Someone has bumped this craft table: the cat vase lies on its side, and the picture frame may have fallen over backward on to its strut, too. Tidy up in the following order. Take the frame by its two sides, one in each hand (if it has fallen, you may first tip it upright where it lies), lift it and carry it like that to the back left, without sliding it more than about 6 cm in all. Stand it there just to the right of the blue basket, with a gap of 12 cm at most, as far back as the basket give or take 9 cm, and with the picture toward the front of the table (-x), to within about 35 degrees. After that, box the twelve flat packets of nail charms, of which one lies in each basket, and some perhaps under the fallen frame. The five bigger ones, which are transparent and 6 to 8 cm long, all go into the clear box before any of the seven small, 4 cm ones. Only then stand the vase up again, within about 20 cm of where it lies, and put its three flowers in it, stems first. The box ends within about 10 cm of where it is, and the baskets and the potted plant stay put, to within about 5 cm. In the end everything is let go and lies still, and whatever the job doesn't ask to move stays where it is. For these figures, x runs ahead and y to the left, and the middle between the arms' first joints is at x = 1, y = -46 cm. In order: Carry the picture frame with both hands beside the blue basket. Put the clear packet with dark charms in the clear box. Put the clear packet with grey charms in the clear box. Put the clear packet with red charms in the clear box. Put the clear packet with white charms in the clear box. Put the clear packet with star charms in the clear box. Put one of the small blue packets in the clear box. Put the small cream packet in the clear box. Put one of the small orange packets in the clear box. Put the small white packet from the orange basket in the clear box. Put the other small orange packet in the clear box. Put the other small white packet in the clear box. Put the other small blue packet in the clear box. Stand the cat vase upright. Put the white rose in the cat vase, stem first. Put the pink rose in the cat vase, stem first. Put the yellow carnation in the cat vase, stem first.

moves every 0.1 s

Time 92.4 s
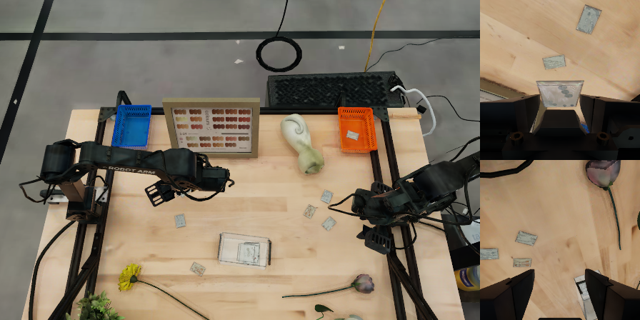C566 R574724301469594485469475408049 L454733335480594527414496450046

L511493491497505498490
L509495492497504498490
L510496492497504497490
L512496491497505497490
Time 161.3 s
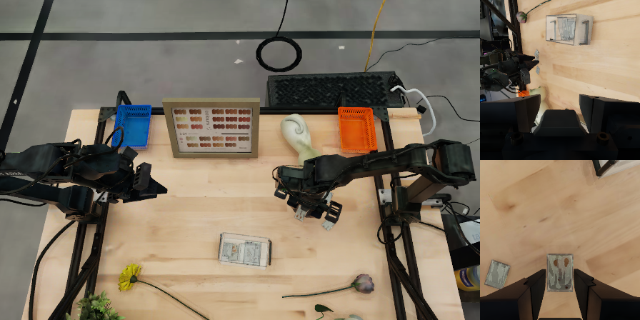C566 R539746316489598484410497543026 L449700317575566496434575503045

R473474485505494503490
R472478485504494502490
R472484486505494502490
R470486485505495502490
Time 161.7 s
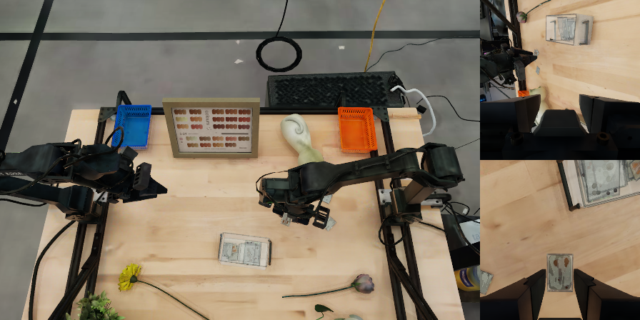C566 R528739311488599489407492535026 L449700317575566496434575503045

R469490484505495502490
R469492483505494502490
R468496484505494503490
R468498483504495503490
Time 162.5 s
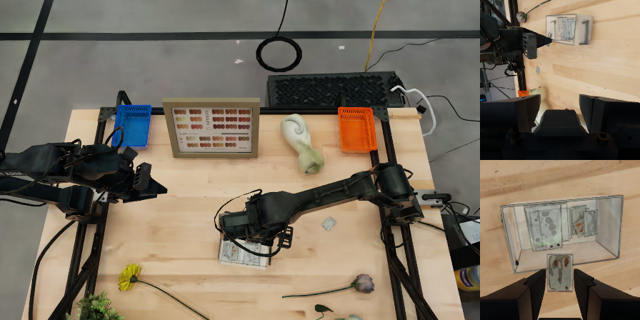C566 R502737297484599500403484519026 L449700317575566496434575503045

R469504484505495502490
R471508485504495502490
R483505491502497502490
R493512496
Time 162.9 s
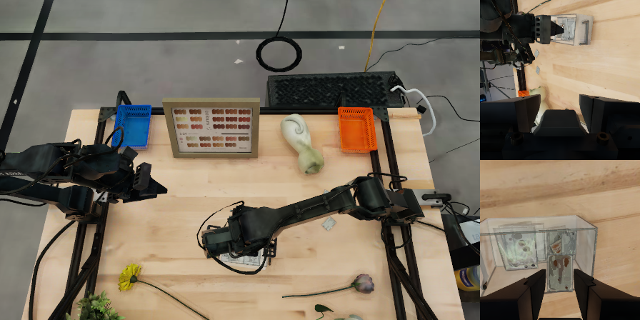C566 R494741292482598503402482512026 L449700317575566496434575503045

R497518499
R497520499501499500490
R498512500
R499509500
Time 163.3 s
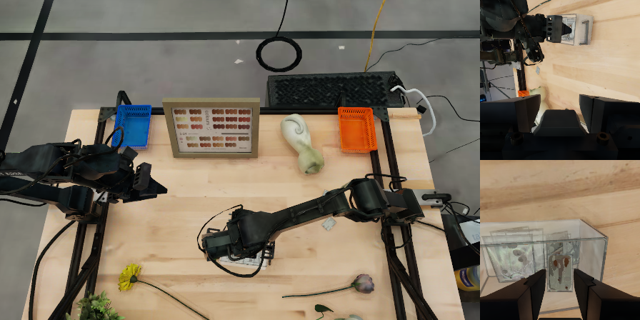C566 R493747292482598504402482512026 L449700317575566496434575503045

R500509499
R500509500
R499507500
R500506500
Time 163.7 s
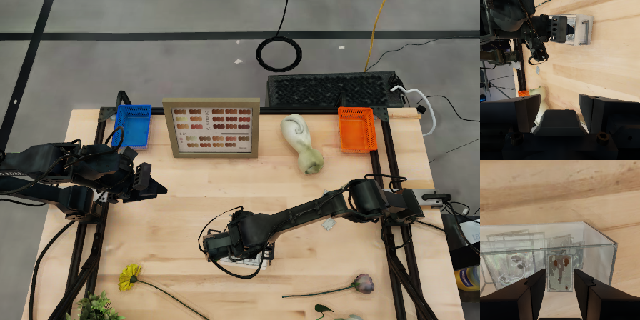C566 R493751292482598504402482512026 L449700317575566496434575503045

R500505500
R500504500
R499504500
R499504500
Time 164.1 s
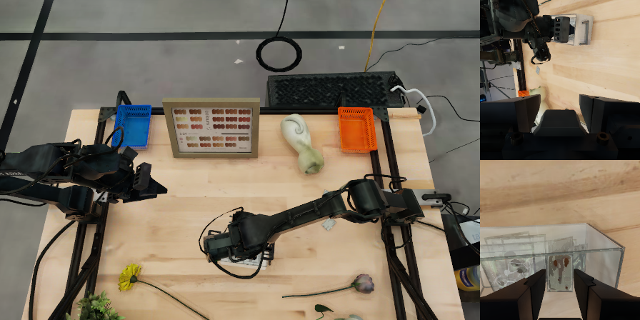C566 R493753292482598504402482512026 L449700317575566496434575503045

R499503500
hold
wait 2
R499497500
hold
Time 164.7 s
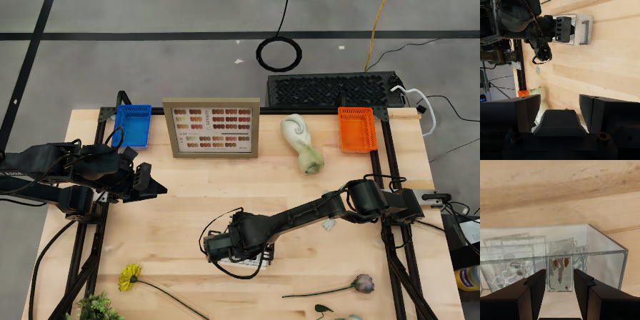C566 R493754292482598504402482512026 L449700317575566496434575503045

hold
hold
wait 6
R500486500500500500522
R501471499500500500522
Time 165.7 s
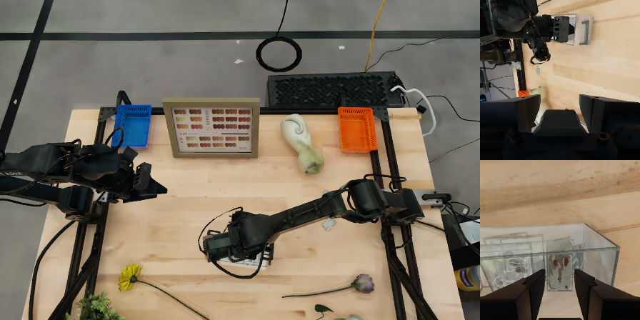C566 R493750292482598504402481512035 L449700317575566496434575503045

R509463503499503500519
R517465505498504499500
R526480508496506499500
R531493509496507499500
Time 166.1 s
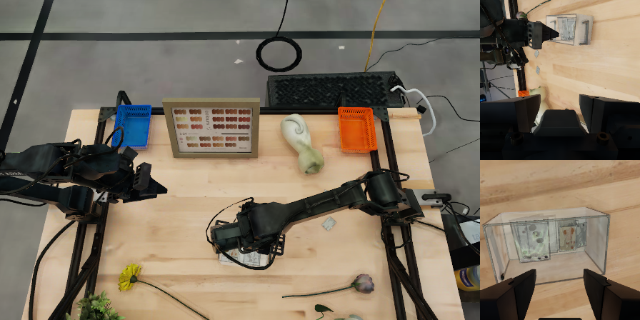C566 R500739295483599502403483518046 L449700317575566496434575503045

R533501510496508499500
R533500509496508499500
R532500510496508499500
R532500509496508499500
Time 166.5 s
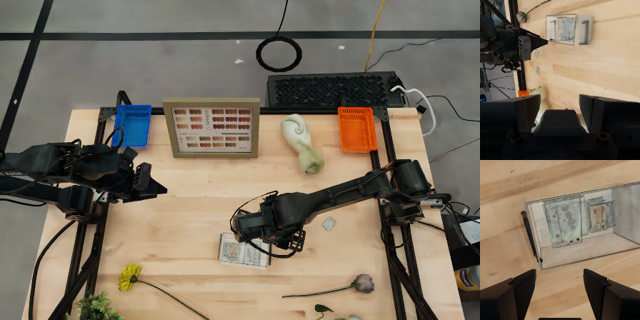C566 R513738298484599499406485530046 L449700317575566496434575503045

R533500510496508499500
R533500509496508499500
R533500509496508499500
R532500509496508499500
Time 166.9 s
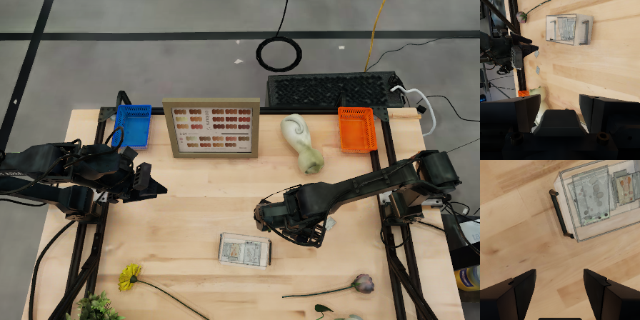C566 R527738302485599496410488541046 L449700317575566496434575503045

R533501510495508499500
R533502510495508499500
R532505509496508499500
R531508509496508499500
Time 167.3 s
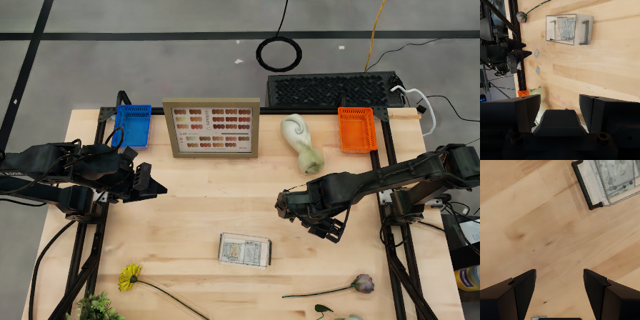C566 R540738306485599491415492552046 L449700317575566496434575503045

R531511509496508499500
R530514509495508499500
R528517508496508499500
R526520508496508499500
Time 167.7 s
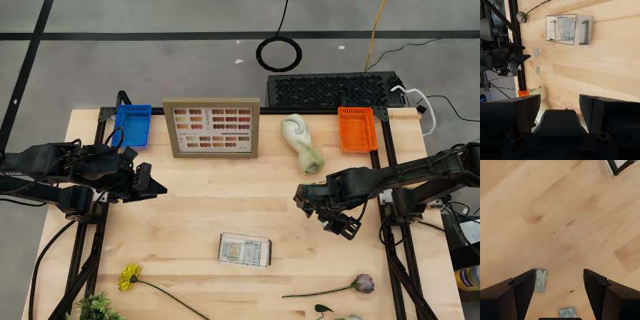C566 R550743309485598487421496561046 L449700317575566496434575503045

R525522507496508499500
R524523507496508499500
R514514504497505499500
R510513503498504500500
